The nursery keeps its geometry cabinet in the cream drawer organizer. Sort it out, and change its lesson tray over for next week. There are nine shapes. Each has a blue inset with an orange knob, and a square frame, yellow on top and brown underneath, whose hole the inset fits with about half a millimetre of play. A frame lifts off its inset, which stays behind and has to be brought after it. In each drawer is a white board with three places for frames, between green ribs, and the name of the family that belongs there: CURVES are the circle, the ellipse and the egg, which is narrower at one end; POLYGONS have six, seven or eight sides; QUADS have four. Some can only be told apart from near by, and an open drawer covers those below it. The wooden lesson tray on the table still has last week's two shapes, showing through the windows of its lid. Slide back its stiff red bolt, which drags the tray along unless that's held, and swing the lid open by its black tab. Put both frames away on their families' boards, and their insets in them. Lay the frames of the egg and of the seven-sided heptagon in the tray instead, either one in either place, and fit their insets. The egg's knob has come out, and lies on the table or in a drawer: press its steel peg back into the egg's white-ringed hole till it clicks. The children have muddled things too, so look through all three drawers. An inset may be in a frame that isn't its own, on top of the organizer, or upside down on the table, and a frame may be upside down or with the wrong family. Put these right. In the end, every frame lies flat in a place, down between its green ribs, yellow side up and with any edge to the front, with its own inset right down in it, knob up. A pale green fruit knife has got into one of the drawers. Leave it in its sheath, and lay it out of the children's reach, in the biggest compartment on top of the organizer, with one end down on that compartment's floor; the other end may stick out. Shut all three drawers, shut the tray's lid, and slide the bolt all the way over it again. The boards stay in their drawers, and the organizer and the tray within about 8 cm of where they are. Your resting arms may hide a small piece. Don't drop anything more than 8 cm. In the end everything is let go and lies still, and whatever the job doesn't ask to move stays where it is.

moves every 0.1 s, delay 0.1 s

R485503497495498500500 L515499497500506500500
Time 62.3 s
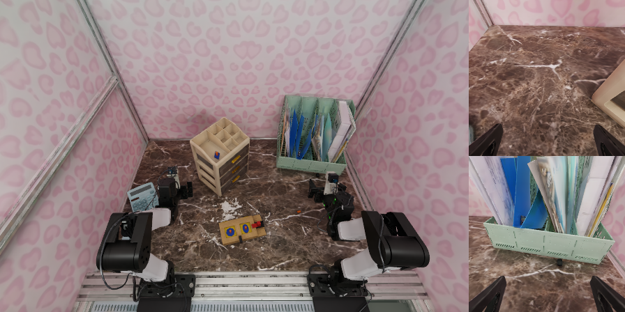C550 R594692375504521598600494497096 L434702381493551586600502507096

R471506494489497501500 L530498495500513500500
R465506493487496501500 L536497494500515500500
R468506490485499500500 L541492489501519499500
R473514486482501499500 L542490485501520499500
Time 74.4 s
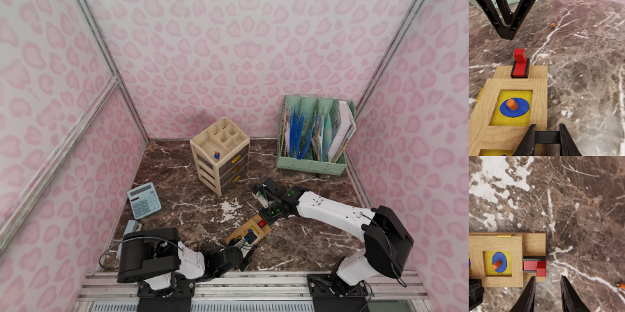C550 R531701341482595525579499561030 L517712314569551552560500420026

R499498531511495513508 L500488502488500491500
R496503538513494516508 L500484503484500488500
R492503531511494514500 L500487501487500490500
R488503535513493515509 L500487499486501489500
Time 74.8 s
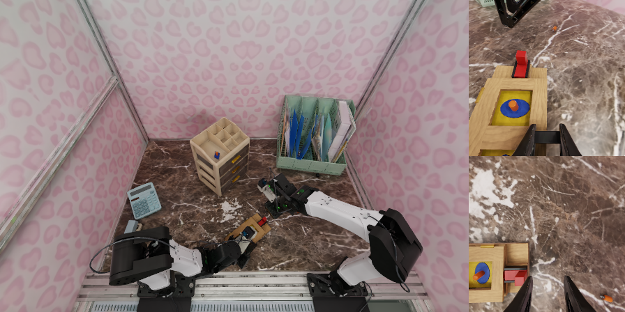C550 R535702350476591535580499560037 L516710316571551548561489421026

R485504539515493516509 L500486499485502488500
R486506537513493515505 L499486499486502488500
R486510539514494515508 L498485498484502487500
R483511541515493516508 L498484499482502485500
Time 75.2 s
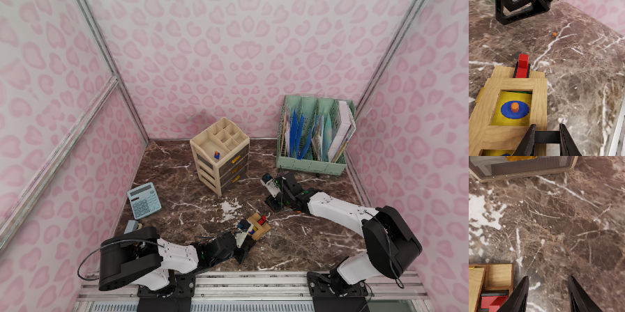C550 R536704360466582546579499561047 L516706317575550543560474424026

R480510538516493516510 L496482500480502483500
R478507536516493516506 L496482501479503482500
R474502531517492516508 L495483501479503482500
R472499528517492516506 L495483501479503482500
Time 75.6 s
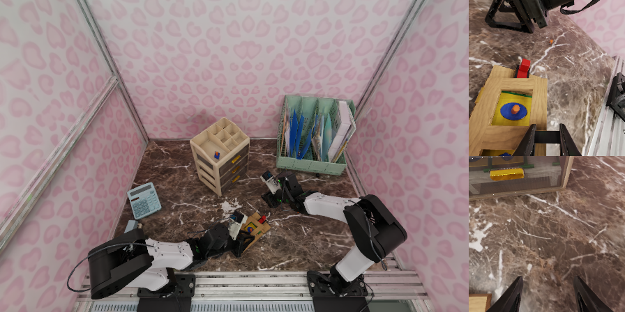C550 R534709370457572555578499562060 L514702320582545535555453432026

R469498521516492515505 L494484501478503482500
R467496517515492515500 L493484501478504482500
R464494512514491515500 L493486502478504482500
R462493509514491515500 L492487502478504482500
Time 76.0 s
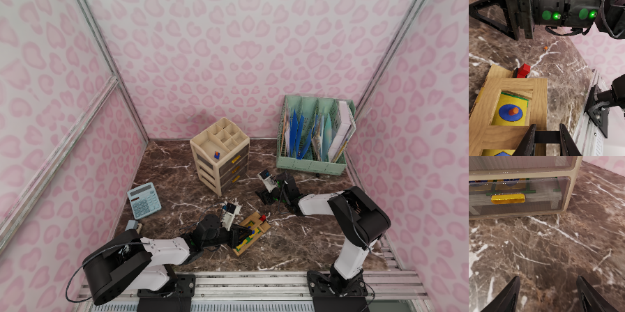C550 R528710377449559562577498564065 L512698323588538527547432443026

R457492504513491515500 L492488502478504482500
R455491502512491516500 L492489502478504482500
R454489503511492515500 L492490503478504482500
R454486507509493514500 L491491503477504482500
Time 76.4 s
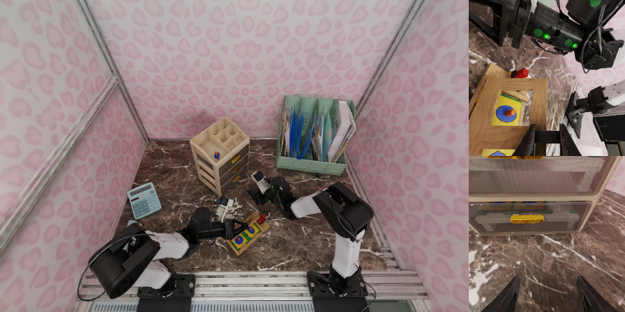C550 R518711378440547565573498569065 L509695327594527521534416458026

R458485515507494512500 L491492503477504482500
R464487520505496509500 L490493503477504483500
R477493515503497506500 L490494503477504483500
R486500506501497504500 L490495503477504483500
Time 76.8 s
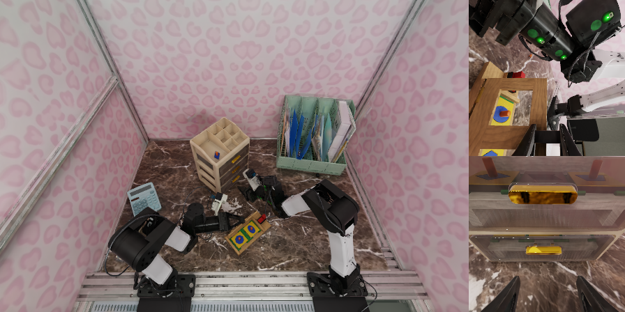C550 R507707383434537566570499571065 L505693332597515518519405476026

R491506499499497502500 L490497503474504486500
R492507498499497502500 L490499503472505490500
R492507498499497502500 L490501503469505493500
R492507498499497502500 L489504504467505494500
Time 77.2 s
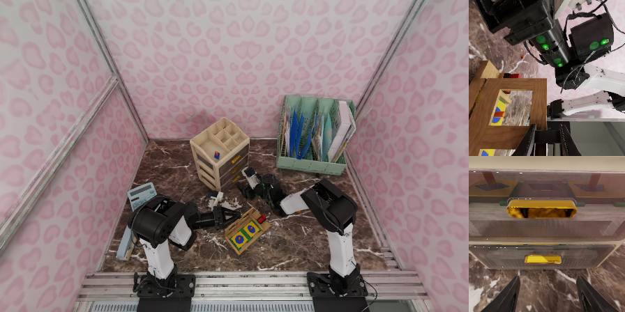C550 R506706384434536566570499571065 L502692337599505516506400496026

R493505499499497502500 L491507501470504496500
R494499500500498502500 L493509498473504497500
R496495500501498502500 L494511496474504498500
R497495500 L494512495475504499500
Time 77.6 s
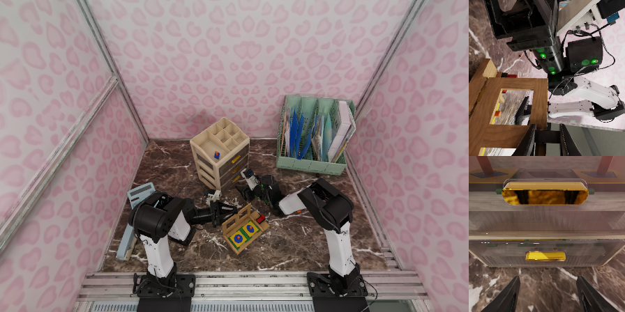C550 R505708384433536565570500572065 L500691341599503517500401515026

R499498499 L496513493478505500500
L497513490482505500500
L499513489485505501500
L499513488486505501500
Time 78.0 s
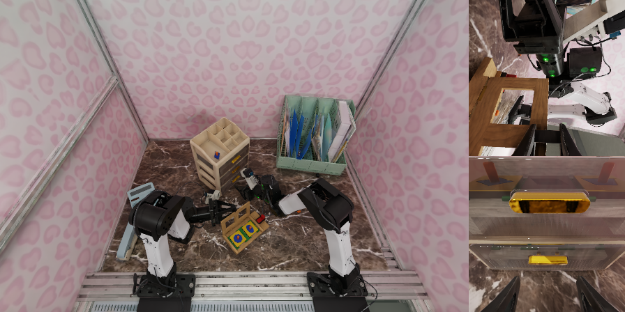C550 R504707384432535564569500573065 L499691342599502517498403523026

L499513487487505501500
L499513487487506501500
L500512487488506501519
L501512487490506501519
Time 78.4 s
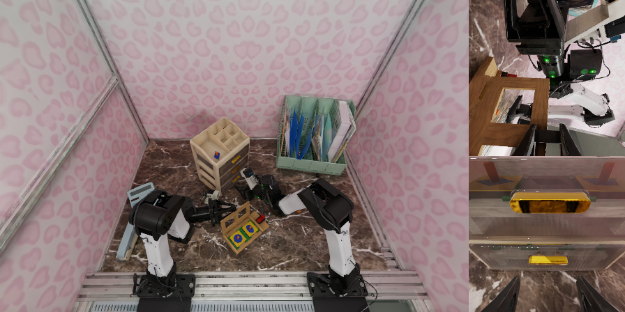C550 R504707384432535564569500573065 L498692342599503516499404529029

L501504492496503501512
L502495499504501500500
L502494499505501500500
L502495499505501500500
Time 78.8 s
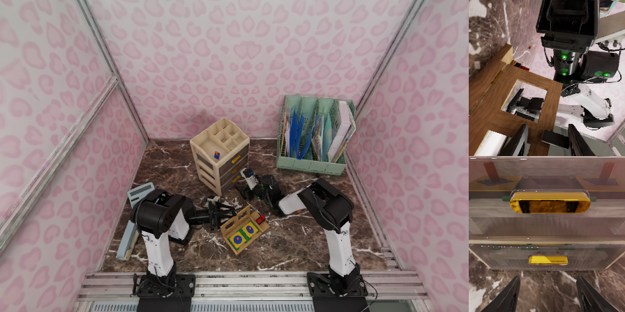C550 R504707384432535564569500573065 L498696340599506513501408539044

L501495500505501499500
L501495500505501499500
L493495500505500499500
L487495500505499499500
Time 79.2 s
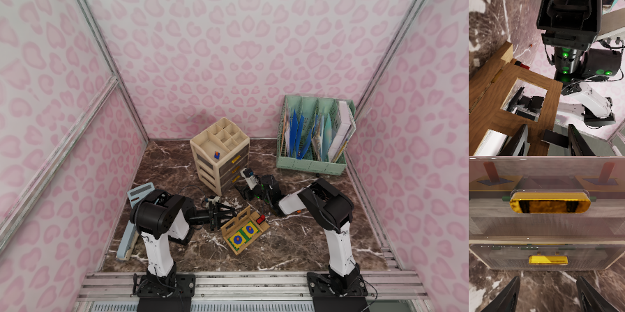C550 R504707384432535564569500573065 L498696339599506511501408539044

L482495501504499500500
L485495502504498500500
L487494504505498500500
L489494505506497499500
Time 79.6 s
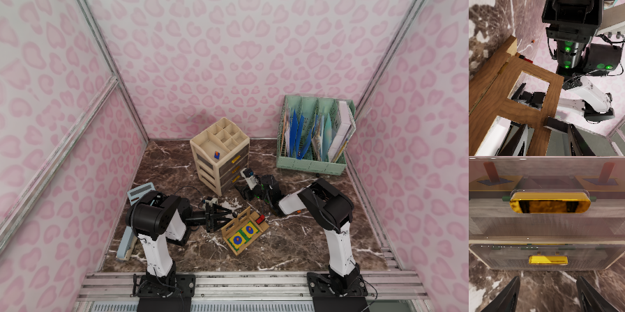C550 R504707384432535564569500573065 L495696337599507509502408540044

L487494507506496499500
L487494508506496499500
L487493508507496500500
L487493508507496500500
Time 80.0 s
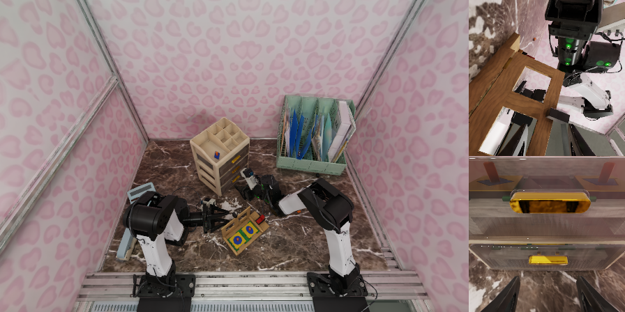C550 R504707384432535564569500573065 L492696336599506508502409541044

L490493508506496500500
L493495508506496500500
L496496508505496500500
L496495509505496500500
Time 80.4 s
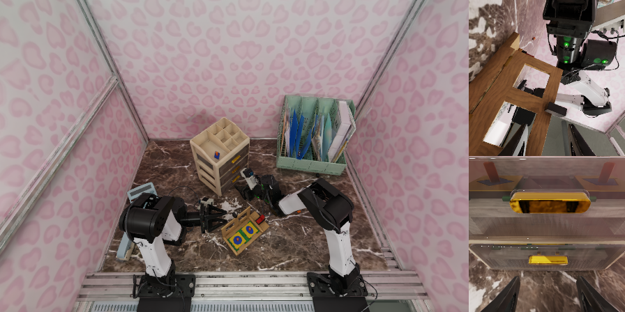C550 R504707384432535564569500573065 L490695335600506508502408540044

L496495510505495500500
L496495510506495500500
L496495510506495500500
L498495509505496500500
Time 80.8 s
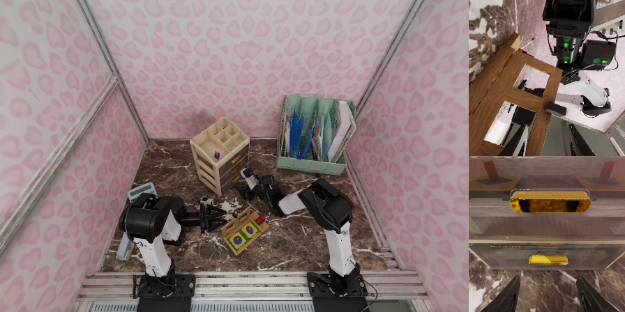C550 R504708384432535564569500573065 L489695336599506508502408539044

L499496507504497500500
L500497505503498500500
L500498504
L500499503
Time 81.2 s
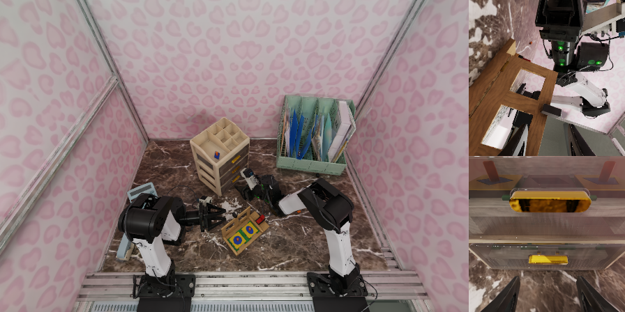C550 R504708384432536564569500573065 L489694337599505511501407536044

hold
hold
hold
hold
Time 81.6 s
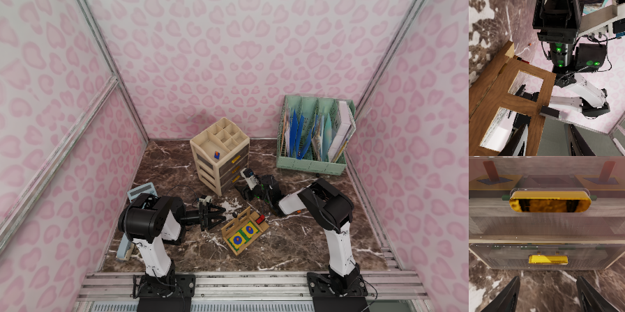C550 R504708384432536564569500573065 L489694338599505512501406535044

hold
R494499505502501502500 L498501507498497502500
R489499510504501503500 L497501514497493505500
R486498513504501503500 L495502518496491507500
R484499514503501503500 L495505517494490509500
R487502511 L494512514490490510500
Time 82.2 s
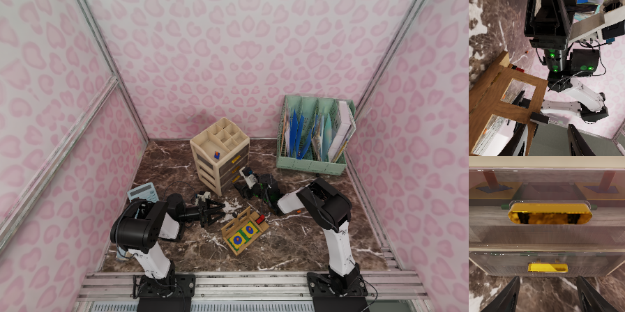C550 R502706385431533565568500573065 L488691342598508518502405532044

R491504508 L494515511488491511500
R494507506 L494515508488491512500
R496509504 L494514507489492513500
R497509503 L495513504489492514500
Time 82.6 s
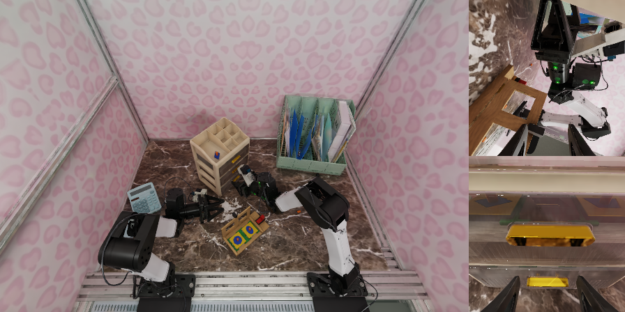C550 R501705387431531565568499573065 L487691347595518526508407535044

R497509503 L495513503488493515500
R497509502 L495512501488492517500
R498507502 L496512498487493518500
R498503501500500500490 L497511496486493521500
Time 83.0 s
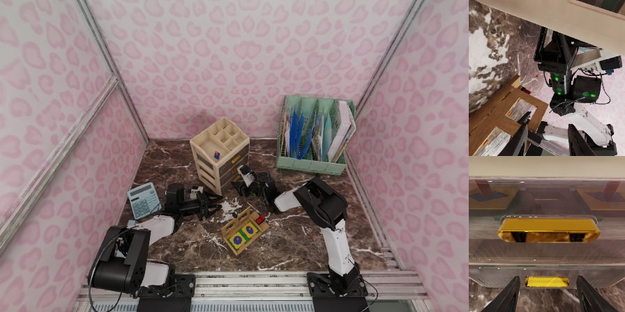C550 R500707388431532565569500572065 L485690350589531533517410540044

R499498501501500501490 L497510495486492523500
R499497501502500501476 L497508495485491524500
R499498501501500500482 L496507494485490525500
R500499501501500500490 L495507494485489526500
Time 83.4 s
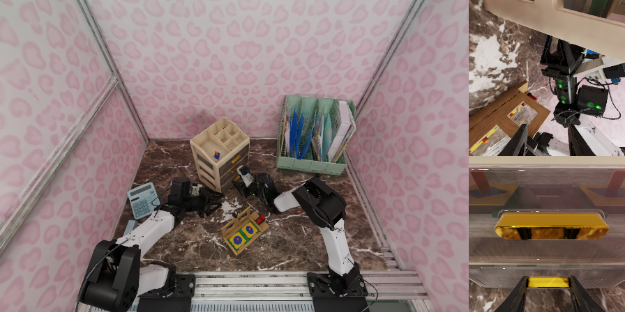C550 R500707388431532565569500572049 L486688351579550536531417547044

R500499501501500500490 L495506494486488526500
R505499497500500499490 L494505494486486526500
R510499494 L494504494487484526500
R518500487499500498490 L491507492486483526500
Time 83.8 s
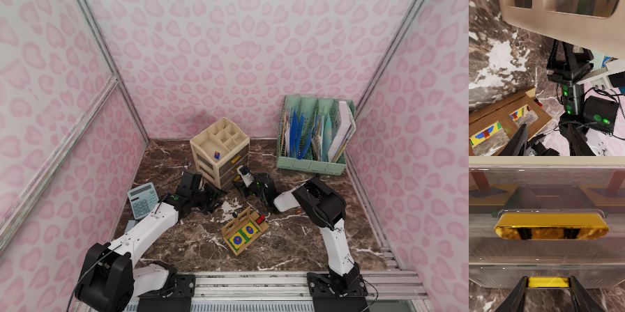C550 R500707388431532565569500572049 L488684351562568539544429555044

R525500480498500497490 L489511490485483527500
R530500473496500495490 L482515486484483527500
R531500470495499494490 L477515482484484528500
R532500470493499492490 L478515483487487521500
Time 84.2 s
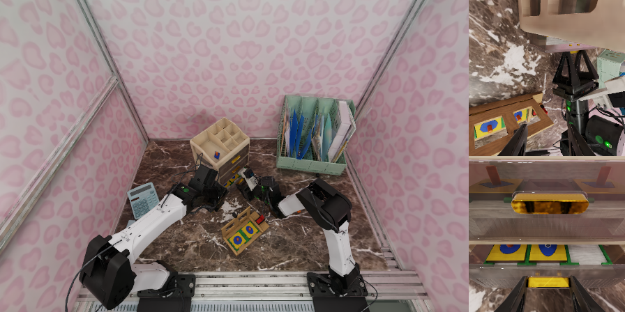C550 R505707382432533566569500572049 L489683350542582538552444565044

R530500472492499491490 L481514486490491515500
R524500477493498492490 L484514489492493510500
R521500480494498493490 L489511492494495507500
R519500483495498494490 L493509493495497505500
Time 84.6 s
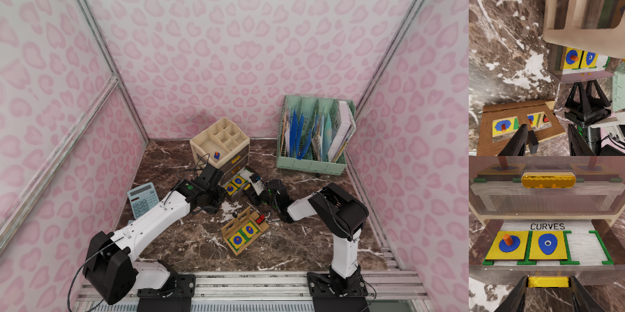C550 R513707375434541564570500572049 L485684348529589536553454571044

R519500484495499494490 L495508494495497504500
R517500486496499494490 L497506495496498503500
R516499487496499495490 L498503497498499502500
R515500487497499495490
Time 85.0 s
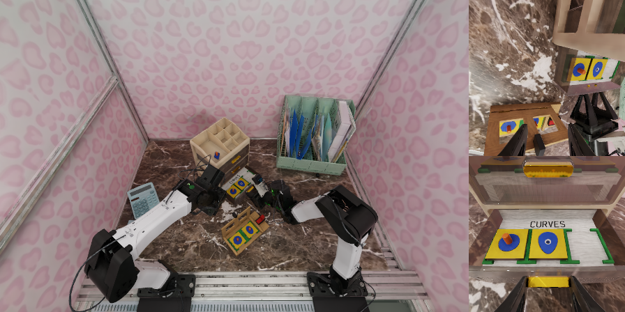C550 R516707372436545562570501572049 L484686347525591533553459574044

R515500487497499495490
R513499489497498496490
R512499489497498496490
R511499490498498496490
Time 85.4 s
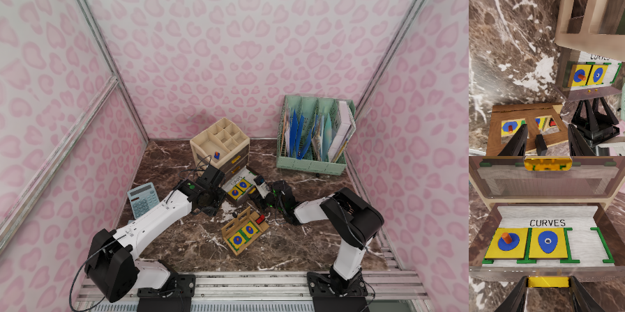C550 R518707370437548561570501572049 L483686346524591533553459574044

R511499491498499497490
R510499493499499497490
R509499493499499497490
R508499494
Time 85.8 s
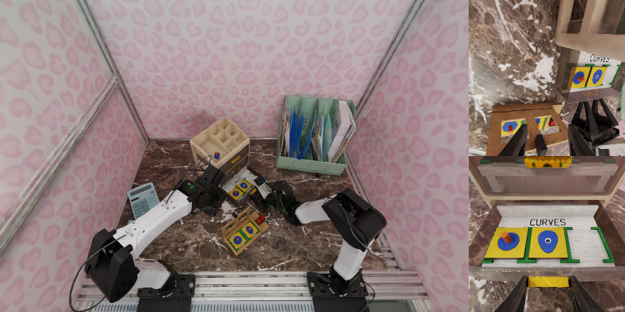C550 R519707369437549560570501572049 L483686346524591533553459574044

R508499494
R506499495
R504499497
R501499499
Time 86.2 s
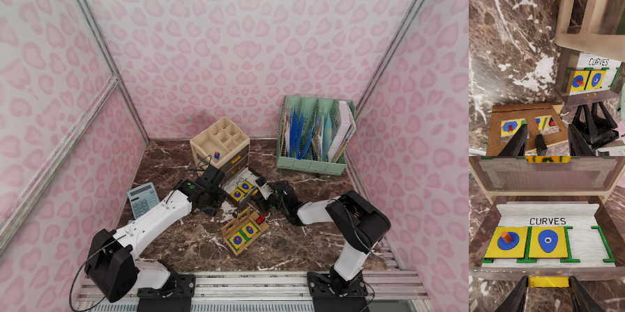C550 R520707368438551559570501572049 L483686346524591533553459574044

hold
hold
hold
R500499501501499500516 L503494497502508501500
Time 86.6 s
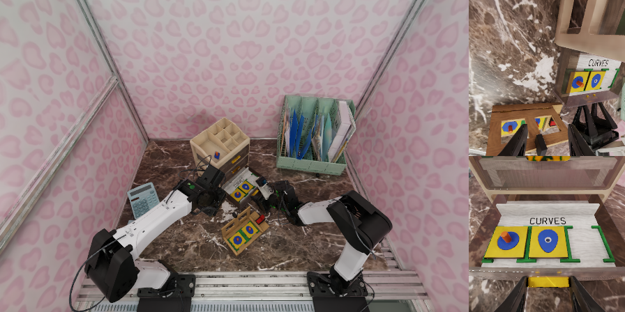C550 R521707368438552559569501572049 L483686346524591533553459574044

R500499501501499500516 L506489494504516503500
R500499500501500501512 L509484491506522504500
R498500499 L510482488507526505500
R504495493 L511484486507528506500
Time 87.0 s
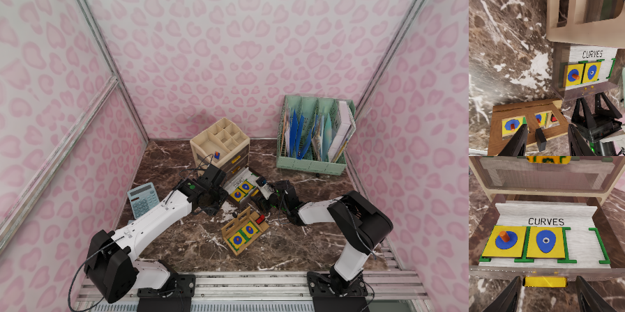C550 R521707368438551560569497573063 L485683346526590534563457565044

R511490487 L512486484506529506500
R514487485 L515488482506529506500
R515488488498501501500 L517489481505529506500
R523491493495505498500 L520490480505529505500
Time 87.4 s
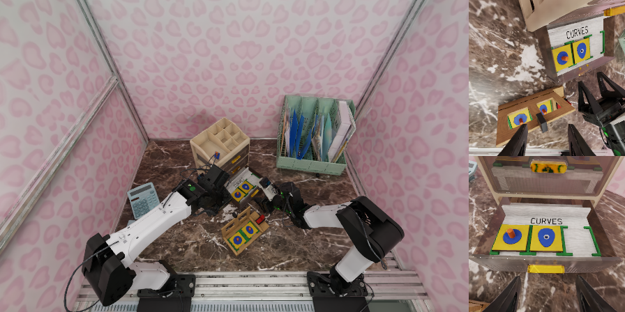C550 R525702365438549561569497572063 L490678342530589534579457543044

R533495494492508496500 L521491480505529504500
R528500494492507496500 L514496485503521503500
R531501494491509494500 L513499486502519503506
R535503492489511492500 L514500486502518504506
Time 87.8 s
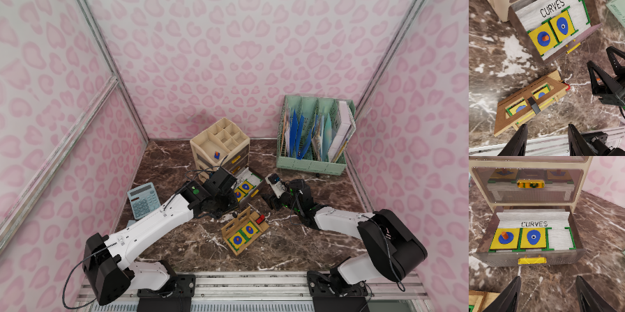C550 R532695365442549565573497568063 L496675337536588531588457520045

R540500492488513491500 L517500486502519503500
R543493491489515490500 L518502486502520504500
R541491488488515489500 L517505486502519504500
R541489486488515489500 L519505485502520504500
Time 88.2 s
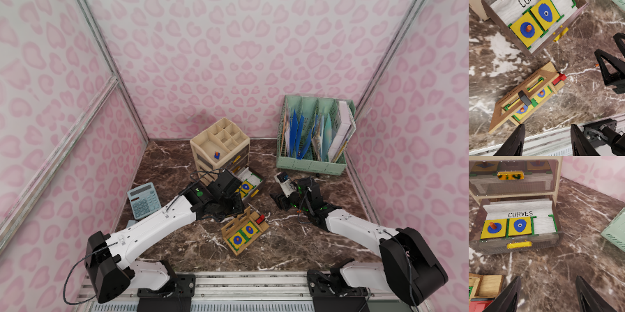C550 R543692363452556567580496560063 L501674334538588528591459503049

R544489486488516489500 L519506485502520504506
R547493486487517489500 L520506486503520504506
R546496486487517490500 L518507487503519504500
R532502489489513492500 L520510487504522505500
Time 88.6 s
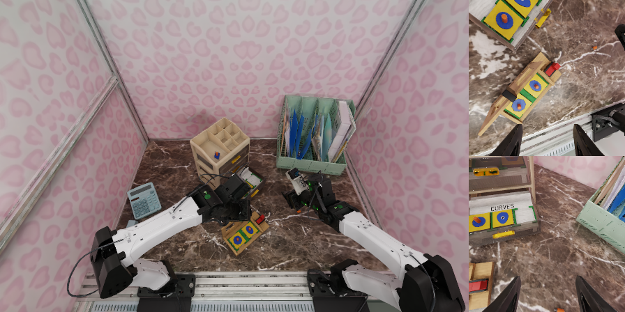C550 R555685360467564570587492548063 L507676329539589523592463485055

R519505492491508495500 L522511487505524506500
R509507495493505497500 L523515488506526507506
R505504498495504499500 L522516489507527507506
R503500501497504500500 L518519493508527508505
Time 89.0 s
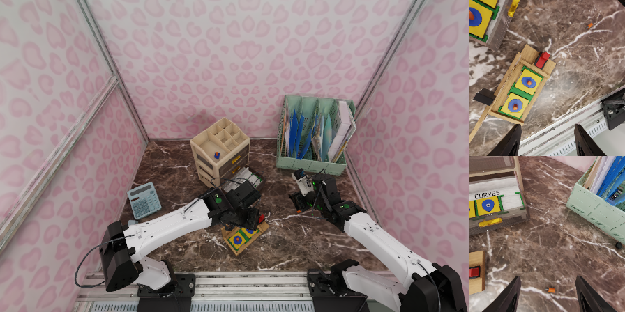C550 R561685357475570567589490544063 L512679324538590519589469466057

R503499502498504500500 L516521497509526508500
R502499502499503500500 L512525502510526509500
R501501501 L509530506511526510500
R500502500 L502537512511524511500
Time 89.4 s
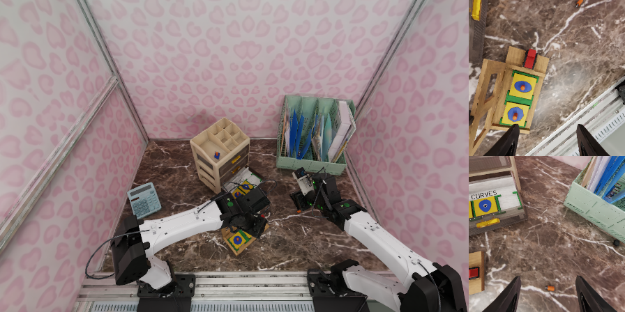C550 R562685357477571567591491541063 L517685322535592515578480441062

L497544514510522513500
L494539512508517511500
L494536511506513508500
L494532510505509506500
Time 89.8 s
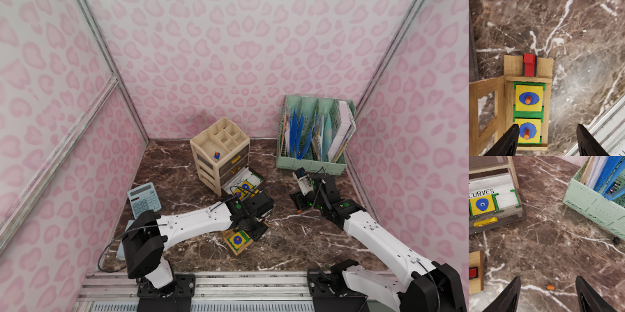C550 R562686357478571566591491540063 L518695324529594516566493425062

L494531509504507505500
L495529508503505504500
L495522506502503503500
L496519505501502502500
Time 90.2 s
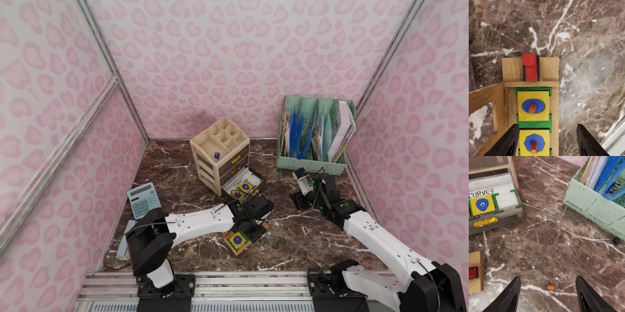C550 R562686357478571566591491540063 L517702326527595518561498421062

L496518504
L495520503
L494521502499501503500
L494521501
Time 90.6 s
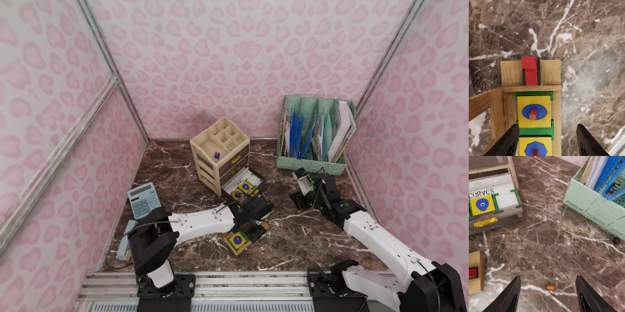C550 R562686357478571566591491540063 L518705327528594519560498420062

L494520501
L494519501
L494516501
L494513501
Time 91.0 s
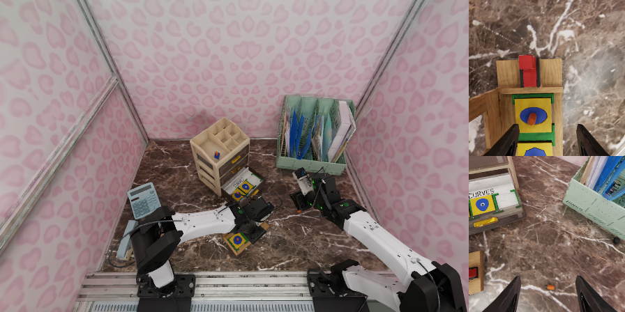C550 R562685357478571566591491540063 L518707327528594519560499420062

L494512501
L493512501
L494511500
L496506499
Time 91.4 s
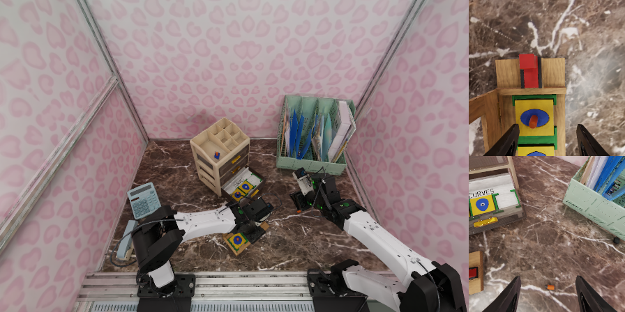C550 R562685357478571566591491540063 L517709327526595519560499420062

L499502499
hold
hold
L499501502500499500500
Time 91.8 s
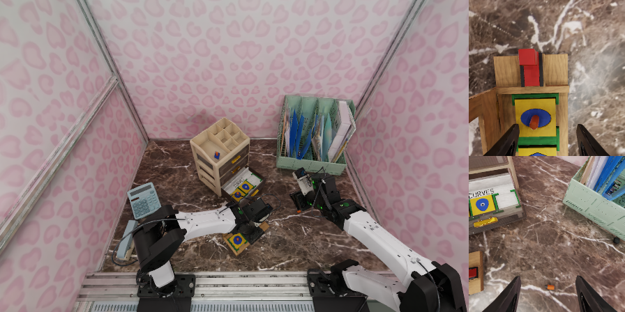C550 R562685357478571566591491540063 L516710327526595518560499420062

L497502504
L496503506500498500500
L496504507
L497505506500498500500
L497506506
